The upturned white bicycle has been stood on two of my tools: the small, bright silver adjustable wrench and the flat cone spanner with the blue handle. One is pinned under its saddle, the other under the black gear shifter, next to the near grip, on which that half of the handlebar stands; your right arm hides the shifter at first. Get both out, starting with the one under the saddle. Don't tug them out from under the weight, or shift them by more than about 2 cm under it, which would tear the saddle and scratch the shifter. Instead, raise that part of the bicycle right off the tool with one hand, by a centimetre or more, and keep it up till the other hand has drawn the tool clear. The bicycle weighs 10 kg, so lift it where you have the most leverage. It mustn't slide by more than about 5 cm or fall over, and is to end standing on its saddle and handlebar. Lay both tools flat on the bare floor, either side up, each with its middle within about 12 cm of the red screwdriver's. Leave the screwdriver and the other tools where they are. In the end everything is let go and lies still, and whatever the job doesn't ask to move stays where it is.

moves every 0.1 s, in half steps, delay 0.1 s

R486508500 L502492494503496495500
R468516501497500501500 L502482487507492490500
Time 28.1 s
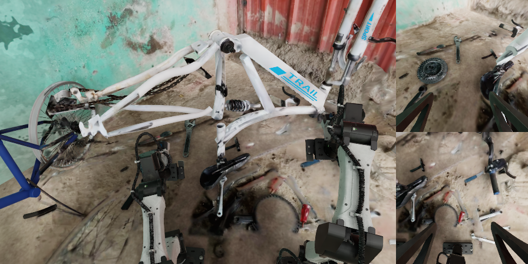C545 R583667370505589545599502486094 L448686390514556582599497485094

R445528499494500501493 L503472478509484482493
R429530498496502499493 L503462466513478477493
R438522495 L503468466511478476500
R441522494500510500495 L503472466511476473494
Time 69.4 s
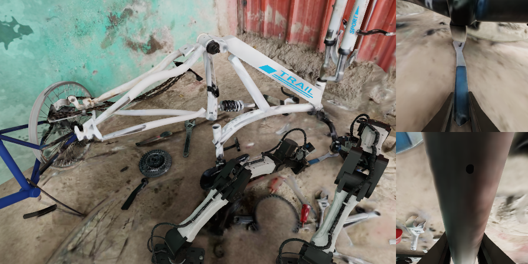C545 R634726388502600494600498505034 L600740414582553522526499404025

R507402522528500490490
R508412520528500490490
R509418518528500490490
R509418518528500490490 L491500499
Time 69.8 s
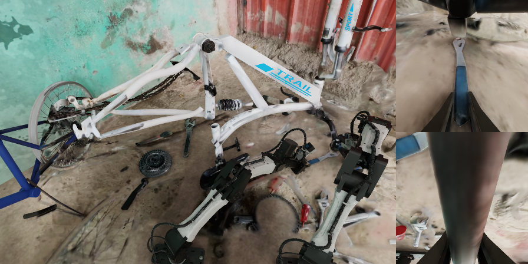C545 R634723388502600494600498505034 L600740414582553522526499404025

R509418518528500490490 L485498497
R509418518528500490490 L468496491
R509416518528500490490 L454494486
R509418518527500489490 L440492479496502507490
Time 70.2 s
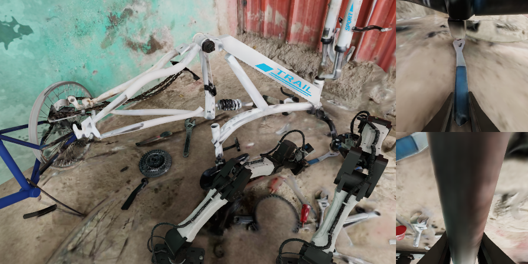C545 R634723388502600494600498505034 L599740412583550523527501404025

R509420518526500491490 L435490483
R500500500500500500490 L500500500500500500490
R500500500500500500490 L500500500
R501504498 L517502514
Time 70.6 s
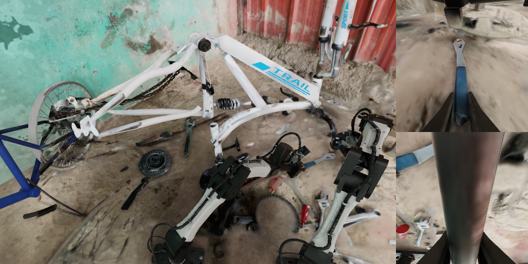C545 R633720389502600497600498505034 L595740410583550523527500404025

R501504498 L500504507
R503504499 L501504503
R503504499 L501504503
R505486503505500496490 L501490506502500501490
R508466506509502494490 L502474508503500499490
R508468506509500494490 L499466509
R508468506509500494490 L498456511503500502490
R508468506509502494490 L492452509
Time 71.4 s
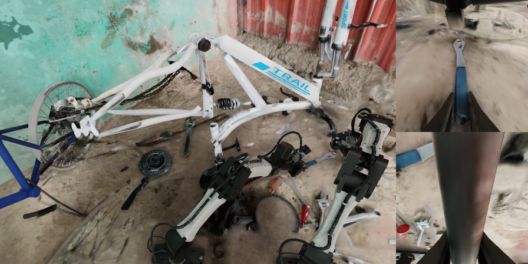C545 R633720389502600497600498505034 L596740411583550523527500404025

R508468506509502494490 L486450507503500502490
R508468506509500494490 L476448503
R508468506509502494490 L464448500
R508468506509500494490 L452446499
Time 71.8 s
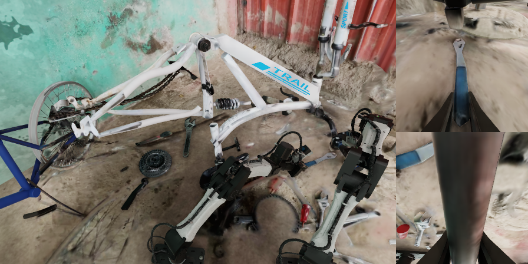C545 R633720389502600497600498505034 L595740410583551523527499404025

R508468506509500494490 L448444502506500499490
R508466506509500494490 L442444504507500497490
R508466506509502494490 L441442506509500494490
R508466506509500494490 L439440505510500492490
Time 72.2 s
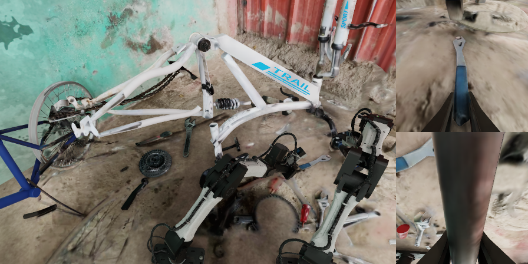C545 R633720389502600498600498505034 L587740408581554523528499404025

R508468506509500494490 L440436503510500492490
R508468506509502494490 L447424489511498491490
R508468506509502494490 L455412474511494491490
R508468506509502494490 L466398461511490488490
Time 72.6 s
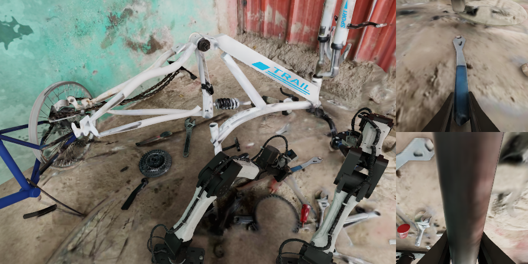C545 R633719389502600498600498505034 L576740404579556523530498404025

R508468506509500494490 L478382454513486484490
R508468506509502494490 L496380471515488481490
R509476504509502494490 L502376465517486478490
R511482505509502494490 L502372461518484476490
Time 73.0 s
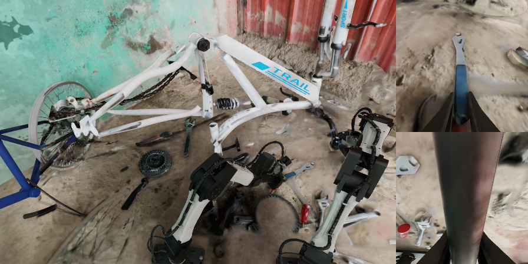C545 R633719389502600498600498505034 L568740395574561526535497407025

R512496503509502494490 L497376447518482476490
R513508502509502494490 L497378443518480473490
R512508501508502496490 L512380472520484470490
R513516499506502494490 L511386476521482468490
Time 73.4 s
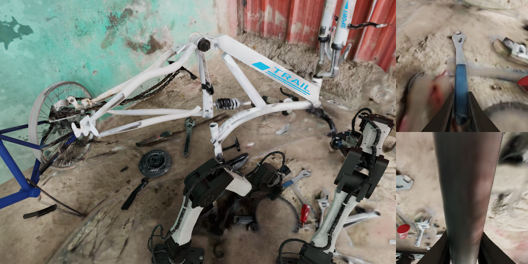C545 R633720389501600499600499505034 L562739383569565531542498409025

R514522500504502493490 L509392472521480468490
R512518501504502493490 L511392481519484467490
R512522501503502492490 L512394472518484469490
R510526499501502491490 L508398467517482468490
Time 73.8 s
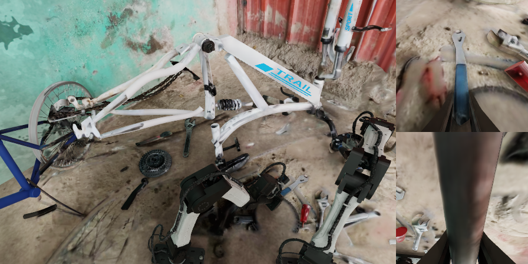C545 R633723389499600500600501505034 L558740374566565537548501412025

R510518499499502490490 L511398476517484468490
R511520498497502491490 L509402468517482468490
R512520496497504491490 L507406464517480468490
R513518499496504488490 L511404473514482468490
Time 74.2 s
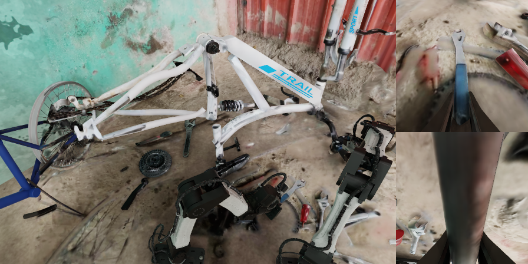C545 R634726388497600502600503505034 L553740366563565543554503416025

R511526495495504489490 L509408468514482468490
R510534492492504490490 L508412467512478467490
R508540491491502492490 L503420466512478467490
R507544490489502491490 L508426467511482469490
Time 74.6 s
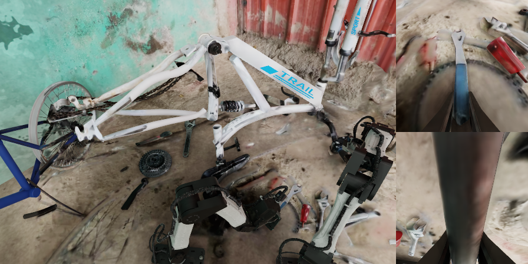C545 R634728388496600503600504505034 L550740358559564549560506420025

R507548490487502491490 L515438488508486469490
R504552486486502493490 L520450499507490471490
R503554485484502492490 L523462506506494473490
R501558484483502493490 L526474505507496476490
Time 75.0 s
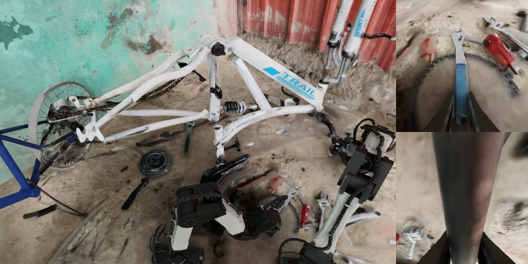C545 R634731388495600503600504505034 L548740354558561553564505424025

R498560482480502494490 L526486505507498478490
R494562479479502496490 L521496504505498482490
R494552479480502494490 L516498501503500488490
R493540481480502494490 L511504498500502493490
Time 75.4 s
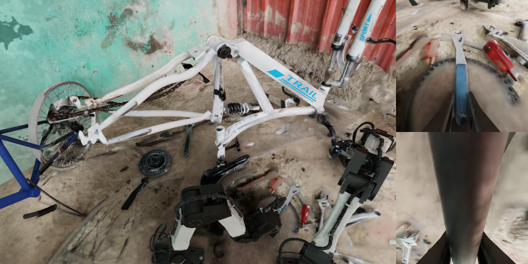C545 R635736387494600502600506505034 L550740355561555557567503426025

R492530483483502493490 L508510496498504496490
R494524484484502492490 L506512494497506498490
R497520486484502492490 L504512493496506499490
R498514489485502490490 L503512492496508502490
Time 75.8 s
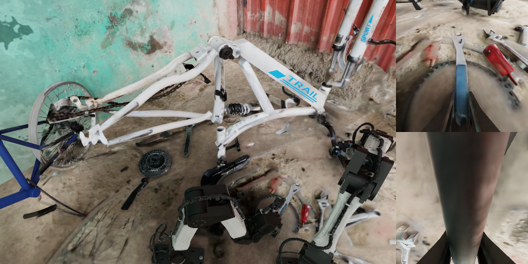C545 R635736387494600502600506505034 L551740355562552559568502427025

R499508490488502489490 L503512492496508502490
R500504493489502488490 L501512491496508502490
R502502494489502488490 L502512489495508504490
R502502494489502488490 L501512491495508504490
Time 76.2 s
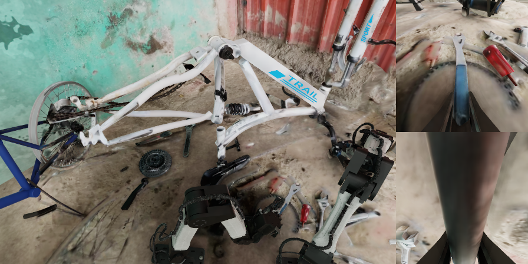C545 R635736387494600502600506505034 L551740355562551559568502427025

R502502494489502488490 L501512491495508504490
R502504494489502488490 L501512491495508504490
R500504493489502488490 L501512491495508504490
R500502493489502488490 L501512491495508504490
R500502493491502489490 L501512491495508504490
R500502493491502489490 L501512491495508504490
R500504493491502489490 L501512491495508504490
R500504493491502489490 L501512491495508504490
R500504493491502489490 L501512491495508504490
R500502493491502489490 L501512491495508504490
R500504493491502489490 L501512491495508504490
R500504493491502489490 L501512491495508504490
R502502494491502489523 L499508497498504503523
R500504493491502489523 L499504504499500502523
R501508491491502492516 L501500503500500500516
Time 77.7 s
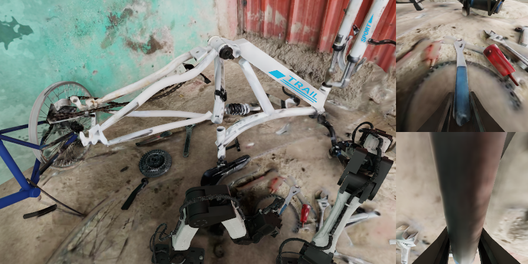C545 R634734388497600503600503505048 L550740356562551560569502427038

R503538481485504497500
R504562472481506504500 L504500498
R503568471479506506500 L502502497498506503500
R502556472479506506500 L502494494498506503500
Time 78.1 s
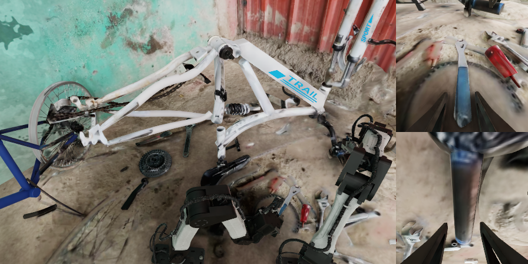C545 R635728390502600506600498506056 L550740356562550561570501428047

R502546472481506507500 L500484493498506503500
R499526468482506509508 L497464491498506503500
R496512463481504514508 L494444487498506503500
R493496460484504513512 L491420484495506504508
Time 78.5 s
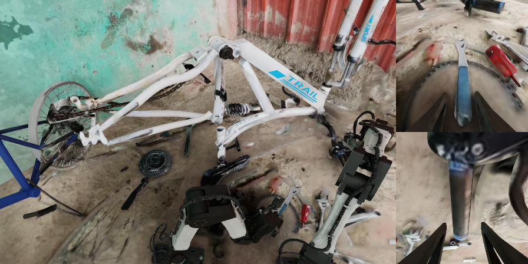C545 R636724392504600509600496506062 L549740356560552560570502428047

R492488458488502514508 L495398482494504501508
R492482447492502512512 L500370478489504498520
R496476442498502506509 L505354474486504496516
R499470440503502499514 L506344473483504496524
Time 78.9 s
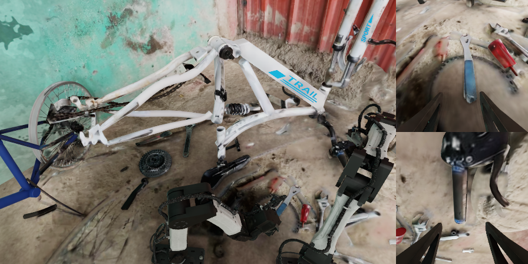C545 R636712390505599513600494506077 L544733354554561558569508428066

R498476438507500497510 L500348471482504502517
R503496456509496497510 L494372465479504503516
R512514474512494496505 L492390458477506499508
R516542491504494501500 L492418466482506495500
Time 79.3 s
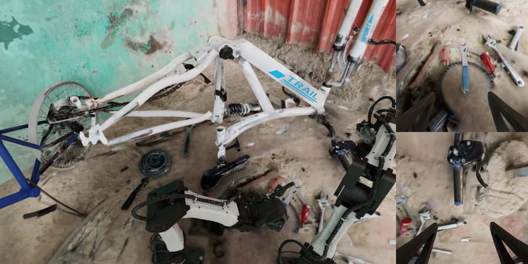C545 R635696382513596524599485505092 L543717351550569553569506428092

R517562499497496505500 L499432476488504489500
R514574500492498509500 L512434486492504483500
R512580496488500511500 L521428490497504476500
R508584491484504513500 L531424497502504472500
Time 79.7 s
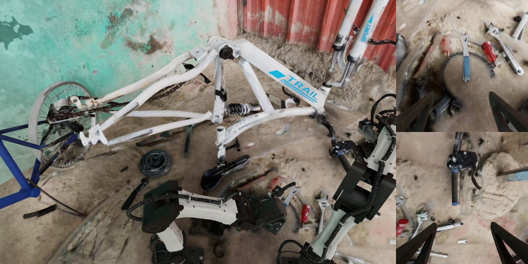C545 R636693382516594530598481506094 L539717348543576548568507427093

R507586486480506516500 L536424504506502473500
R507590483477508516500 L535426509509502472500
R507590483477508516500 L535426509509502472500
R507590483477508516500 L535426509509502472500
R507590483477508516500 L535426509509502472500
R507590483477508516500 L535426509509502472500
R507590483477508516500 L535428509509502472500
R507588483478506514500 L535428509507502471500
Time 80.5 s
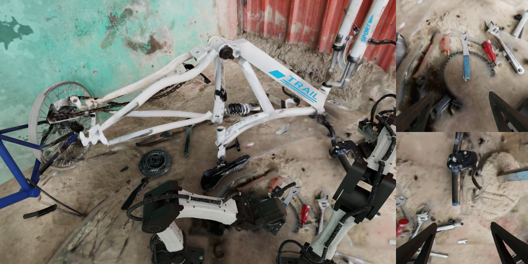C545 R635693382515594529598482506094 L539718348543576548568508427093

R507576486479506513500 L533428508507502471500
R507550490487504508500 L533430508508500474500
R509528494493502503500 L532430507508502474500
R508524496493502503500 L531430508508500474500
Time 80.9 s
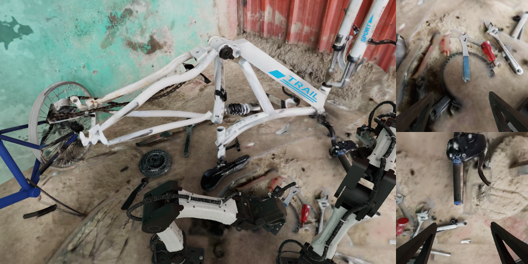C545 R635701381511597523599487505094 L539717348544576548568507427093

R508524496493502503500 L531430508508500474500
R506524494493502503500 L531430508508500474500
R507524497 L531430508506500473500
R507524497 L531430508506500473500
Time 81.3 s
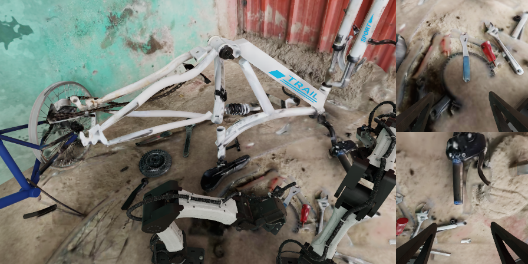C545 R636701381512597522599487505094 L539717348544576549568507427093

R507524497 L529436507507502476500
R507524497 L527446506506502480500
R507524497 L526450505505502482500
R505522496 L523450506505500482500
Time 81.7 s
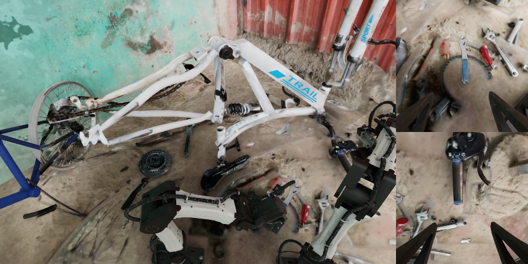C545 R636701380512597522599487505094 L540715348547574549568506427093

R505520496 L523450506505500482500
R504520498 L523452506505500482500
R504520498 L523452506505500482500
R506520499 L523452506505500482500
R504520498 L523452506505500482500
R506520499 L523452506505500482500
R506520499 L521456504504500483500
R504520498 L515468503503500488500
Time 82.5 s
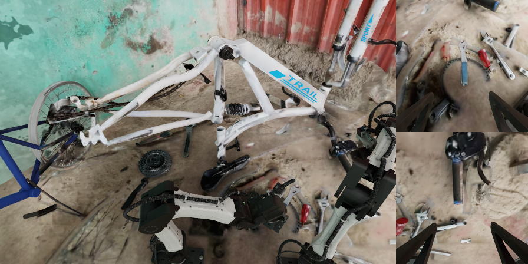C545 R636701380512597522599487505094 L541712349549571550568504427093

R506520499 L506486502
R506520499
R504520498
R504520498
